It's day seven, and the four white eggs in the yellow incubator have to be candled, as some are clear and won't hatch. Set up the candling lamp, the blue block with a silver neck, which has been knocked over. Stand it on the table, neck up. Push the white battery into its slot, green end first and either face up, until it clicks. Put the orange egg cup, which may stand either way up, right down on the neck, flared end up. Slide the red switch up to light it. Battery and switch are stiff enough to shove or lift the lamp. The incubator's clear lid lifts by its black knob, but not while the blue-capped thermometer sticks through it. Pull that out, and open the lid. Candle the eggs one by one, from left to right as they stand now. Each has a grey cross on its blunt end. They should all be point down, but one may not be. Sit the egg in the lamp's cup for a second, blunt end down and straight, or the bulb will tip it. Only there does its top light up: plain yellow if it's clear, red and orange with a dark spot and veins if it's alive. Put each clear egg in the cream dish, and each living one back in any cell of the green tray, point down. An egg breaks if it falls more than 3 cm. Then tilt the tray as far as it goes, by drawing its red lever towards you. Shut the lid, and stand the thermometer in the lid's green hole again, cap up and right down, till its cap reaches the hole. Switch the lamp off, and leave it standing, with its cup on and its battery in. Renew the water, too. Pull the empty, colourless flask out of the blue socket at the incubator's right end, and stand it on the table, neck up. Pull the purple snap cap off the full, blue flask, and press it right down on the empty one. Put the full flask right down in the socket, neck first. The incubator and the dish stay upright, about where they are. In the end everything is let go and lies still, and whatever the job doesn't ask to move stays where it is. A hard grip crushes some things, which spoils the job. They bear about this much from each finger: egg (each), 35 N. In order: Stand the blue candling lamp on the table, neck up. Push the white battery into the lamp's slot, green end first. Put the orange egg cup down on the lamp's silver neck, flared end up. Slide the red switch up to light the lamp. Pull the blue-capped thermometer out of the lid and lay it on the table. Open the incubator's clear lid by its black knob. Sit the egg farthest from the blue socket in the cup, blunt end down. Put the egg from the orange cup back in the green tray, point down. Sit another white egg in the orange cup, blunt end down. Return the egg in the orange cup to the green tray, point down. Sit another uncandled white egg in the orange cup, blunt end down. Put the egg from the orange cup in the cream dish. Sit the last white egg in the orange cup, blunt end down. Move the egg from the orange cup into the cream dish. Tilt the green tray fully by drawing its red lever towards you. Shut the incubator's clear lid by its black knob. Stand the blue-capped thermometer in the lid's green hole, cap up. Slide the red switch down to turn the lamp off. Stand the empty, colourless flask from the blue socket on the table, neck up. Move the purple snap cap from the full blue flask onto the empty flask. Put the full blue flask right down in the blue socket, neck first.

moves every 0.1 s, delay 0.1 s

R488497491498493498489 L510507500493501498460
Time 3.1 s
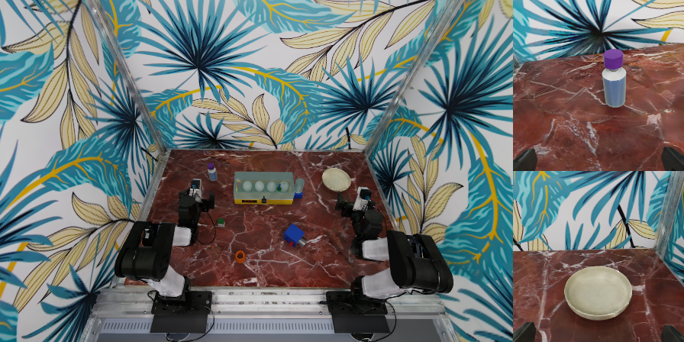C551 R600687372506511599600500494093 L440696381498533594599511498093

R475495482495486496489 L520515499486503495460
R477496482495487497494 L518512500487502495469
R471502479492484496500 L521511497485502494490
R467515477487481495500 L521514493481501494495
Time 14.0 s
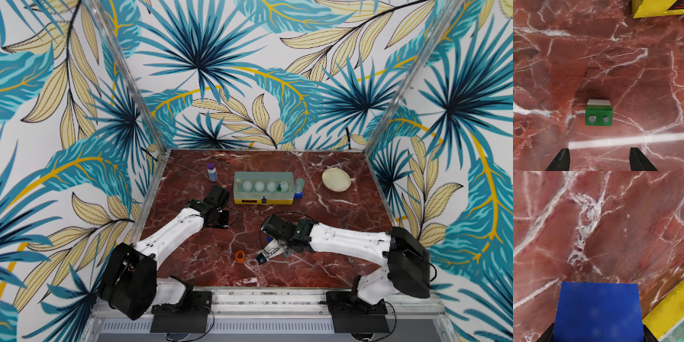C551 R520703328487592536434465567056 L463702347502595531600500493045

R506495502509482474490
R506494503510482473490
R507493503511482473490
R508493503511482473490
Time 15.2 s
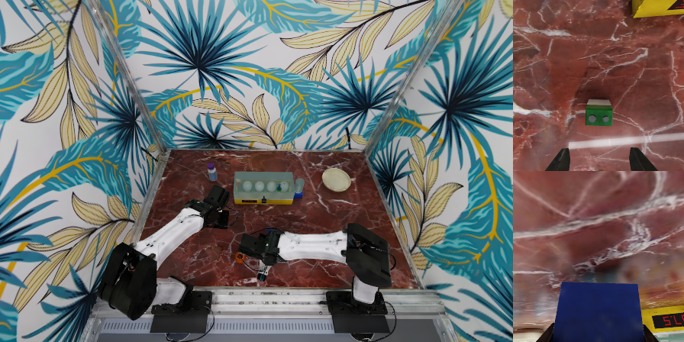C551 R514709327509586551404493528056 L463702347502595531600500493045

R514506504505498490490
R514506504505499491490
R514505505505499491490
R514504505505499491490
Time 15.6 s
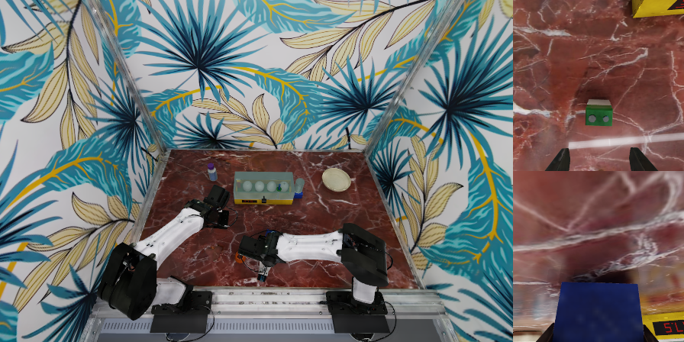C551 R514712327509585551404494527056 L463702347502595531600500493045

R514502505504499491490
R515501504504499491490
R515501503503499491490
R515501503503499491490
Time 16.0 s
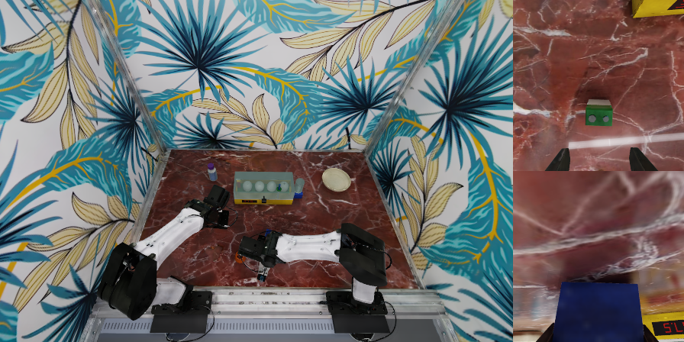C551 R514712328509585553404493527056 L463702347502595531600500493045

R515501502502499491490
R516501502502500491490
R515500502502500492490
R513500501502500493490
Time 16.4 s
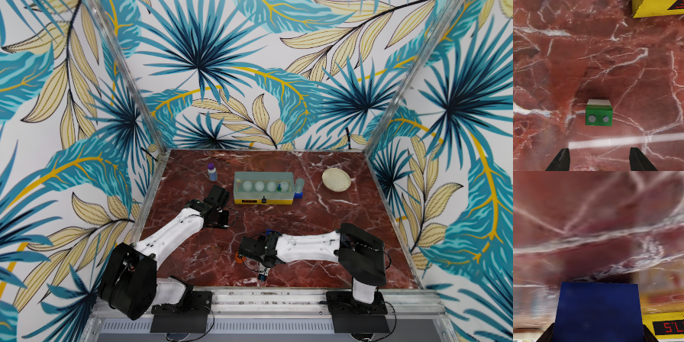C551 R515712328511584554404496526056 L463702347502595531600500493045

R510499500501500495490
R506499500501500497490
R502498501
R500498501
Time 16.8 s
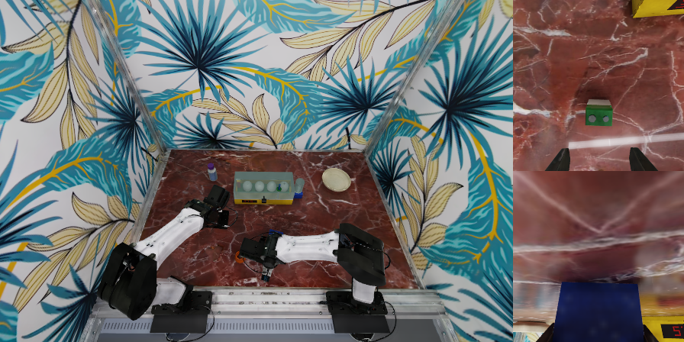C551 R518713328515583554403501526056 L463702347502595531600500493045

R499498501
R498498501
R498498500
R498499500
R498499500
R498499500
R498499500
R498499500
R498499500
R498499500
R498499500
R498499500
R498499500
R498499500500500501535 L500508505500502500500
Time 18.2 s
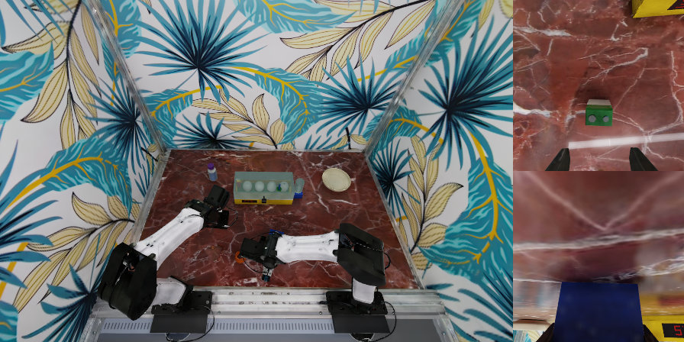C551 R518713328516582555404501526056 L463702347502595531600500493045

R498499500500500501534 L499517509500503500500
R498499500500500501529 L500524512500504500500
R498500499 L500529514500505500500
R496492492 L500526515501504500500
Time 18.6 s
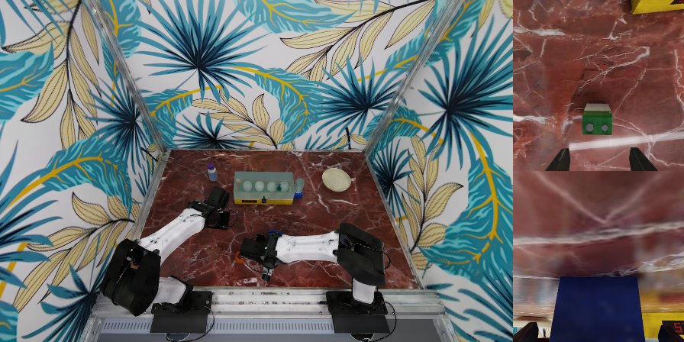C551 R518712329516581556404501526089 L463708348503595530599500490045

R494485485 L501521515502503500500
R495485486 L502513513
R497483486 L501507510
R503484487 L500504507
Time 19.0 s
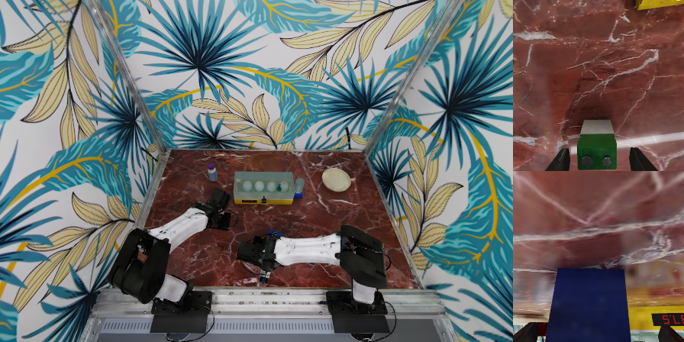C551 R515708326513581557403498525089 L464712351504595531599500487045

R505485487497501498500 L499504504
R505489489497501498500 L498504503
R506490490497501498500 L498505502
R507492491497501498500 L498504502
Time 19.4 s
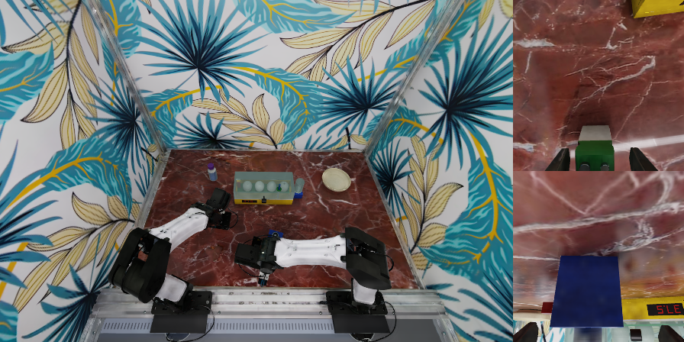C551 R514704324514581557403499525089 L464712351504595532599500487045

R505492490497501499500 L498503501
R504491490
R503491490
R504491490
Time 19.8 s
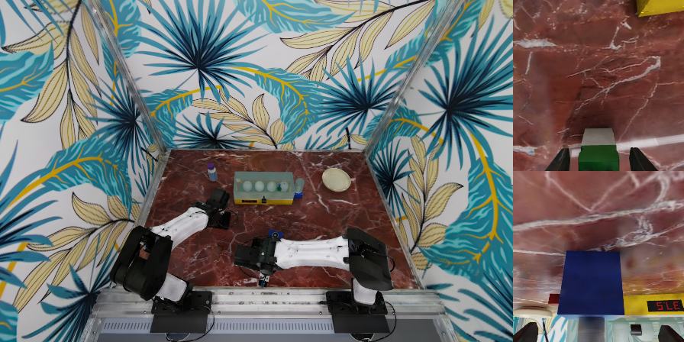C551 R514702322514581557403499525089 L464713352504595532599500487045

R504493492
R505496493
R505498495
R505499495
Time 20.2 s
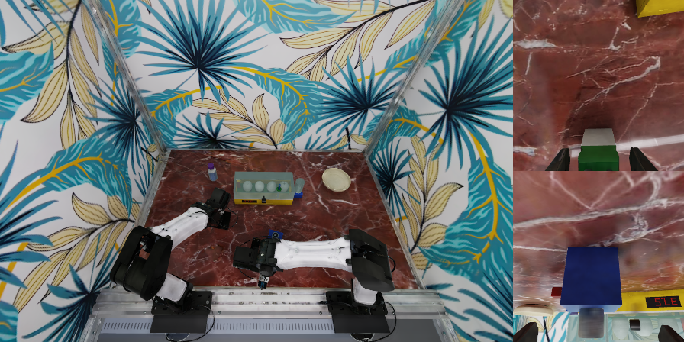C551 R514700321514581557403499525089 L464713352504595532599500487045

R504499495
R504499495
R503499496
R502500497
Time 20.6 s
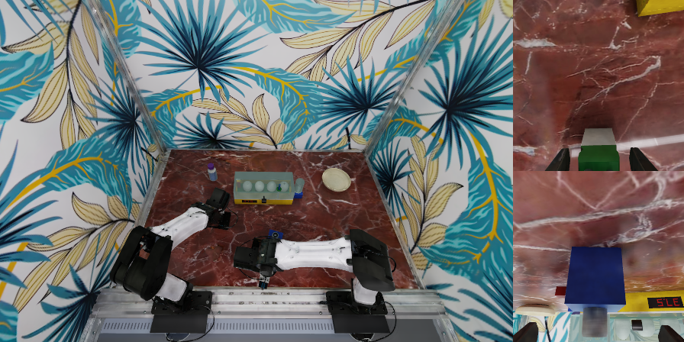C551 R515700320515582555403500526089 L464713352504595531599500487045

R501501498
hold
hold
hold
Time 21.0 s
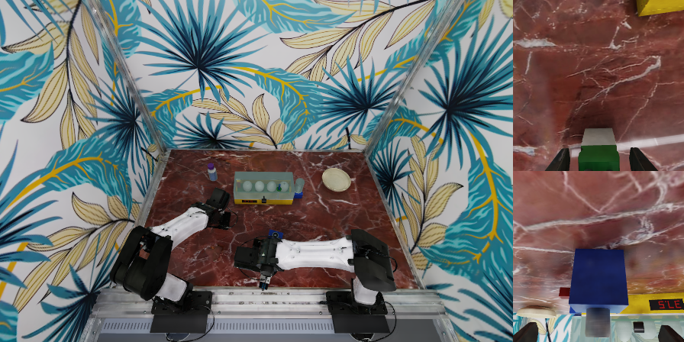C551 R515700320515583554403500526089 L464713352504595531599500487045

hold
L500500500500500500491
L500500500500500500491
L500500500500500500482
L500500500500500500482
